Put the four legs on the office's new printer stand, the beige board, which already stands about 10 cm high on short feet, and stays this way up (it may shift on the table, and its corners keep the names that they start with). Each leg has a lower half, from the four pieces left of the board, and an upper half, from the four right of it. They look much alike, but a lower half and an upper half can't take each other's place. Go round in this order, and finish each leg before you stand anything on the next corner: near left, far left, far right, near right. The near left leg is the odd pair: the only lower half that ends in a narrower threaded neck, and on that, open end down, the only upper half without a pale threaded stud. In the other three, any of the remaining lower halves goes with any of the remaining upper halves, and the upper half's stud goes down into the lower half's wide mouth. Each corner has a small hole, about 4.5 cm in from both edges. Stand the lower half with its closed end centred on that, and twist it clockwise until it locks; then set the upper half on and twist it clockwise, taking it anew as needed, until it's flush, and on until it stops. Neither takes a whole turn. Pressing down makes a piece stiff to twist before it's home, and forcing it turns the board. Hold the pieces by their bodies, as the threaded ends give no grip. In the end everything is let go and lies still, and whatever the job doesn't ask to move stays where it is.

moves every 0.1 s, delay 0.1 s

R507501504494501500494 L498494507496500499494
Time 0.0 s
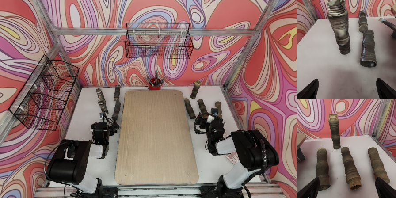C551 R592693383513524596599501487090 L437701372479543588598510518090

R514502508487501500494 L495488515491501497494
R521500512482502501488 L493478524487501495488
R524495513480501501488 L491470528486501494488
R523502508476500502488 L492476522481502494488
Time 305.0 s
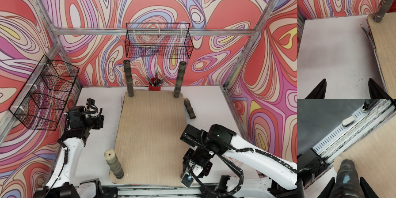C551 R545670292476593471422499562040 L434672364506563577600500493065

R502508501
R502505500
R502505501
R501505501
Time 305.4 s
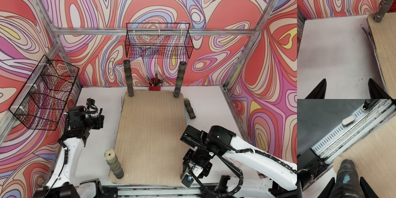C551 R545671292475593472422498562040 L434672364506563577600500493065

R501505501
R501505501
R501505501
R501505501
R501505501
R502505501
R502505501
R502505501
R502505501
R502505501
R501506501500503497507
R501507501500505497500
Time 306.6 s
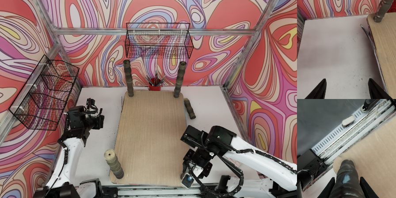C551 R545671292474592471422498563040 L434672364506563577600500493065

R500508501500510497500
R500509502501514497500
R500510502501519496500
R500511503500522495500
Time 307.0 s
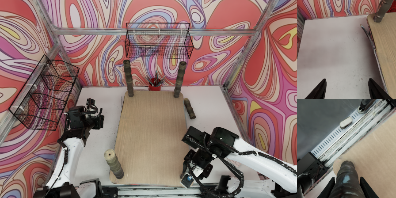C551 R545671291470591473428496569040 L434672364506563577600500493065

R501511504500526494500
R502511506499529494500
R503510506500531494500
R503509506499532493500
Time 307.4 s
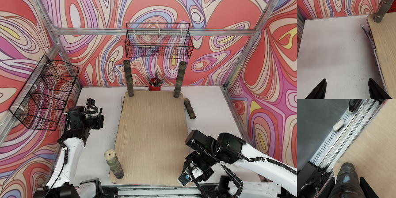C551 R544671290463590479443496582040 L434672364506563577600500493065

R504508506499532493500
R505508506499533493500
R506508505499534494500
R506509505498534493500
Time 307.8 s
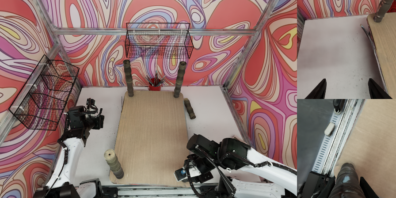C551 R543671291459590490470497595040 L434672364506563577600500493065

R507508505497535493500
R507506505497535494500
R507506503497535495500
R506505502497534496500
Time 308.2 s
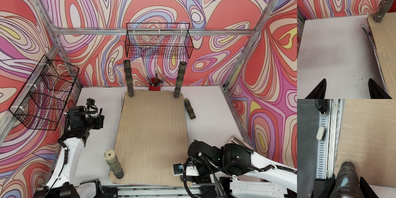C551 R543672292460592499495499600039 L434672364506563577600500493065

R506505502497534497500
R504503502497534499500
R505503502497534499500
R505503501497533499500
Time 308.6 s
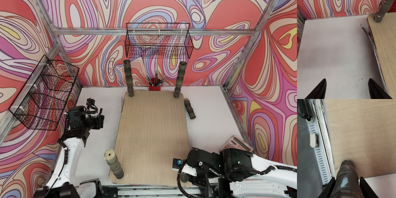C551 R544673292463592511527499596039 L434672364506563577600500493065

R505503501497533499500
R505502501497533500500
R505501501497533500500
R505501501497533499500
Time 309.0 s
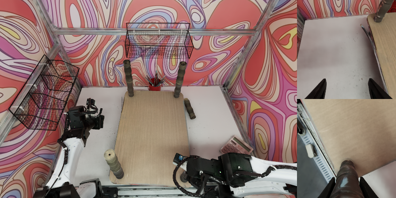C551 R544673292466592521553501585039 L434672364506563577600500493065

R505501500497533499500
R506501500497533499500
R506501500497533499500
R506501500497533499500
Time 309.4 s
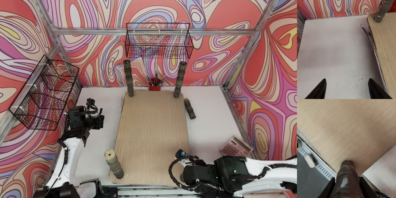C551 R544673293473592528575502566039 L434672364506563577600500493065

R505501500497525499500
R505501500498517500500
R504501499499510500500
R503501498499506500500
